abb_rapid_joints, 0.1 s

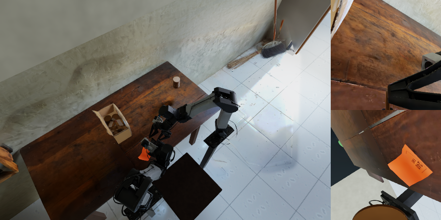R joints 46 93 48 4 -32 87, 223 48 110, 6 82 -56, -43 -49 -76, 70. L joints -71 80 19 30 -50 -59, 222 65 109, 90 -28 -32, -6 -84 54, 2. Camera -175 300 1147, 41 -35 -84, -65 -76 0
T_ROB_R: MoveAbsJ [46.2,93.1,48.0,3.6,-31.9,87.2], vmax, fine, tool0;
T_ROB_R: g_MoveTo 70.0;
T_ROB_L: MoveAbsJ [-70.7,79.6,19.4,29.9,-49.9,-59.0], vmax, fine, tool0;
T_ROB_L: g_MoveTo 1.6;

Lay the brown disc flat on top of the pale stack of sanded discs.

T_ROB_R: MoveAbsJ [46.6,94.5,48.9,5.0,-31.6,87.5], vmax, fine, tool0;
T_ROB_R: g_MoveTo 69.9;
T_ROB_L: g_MoveTo 0.0;
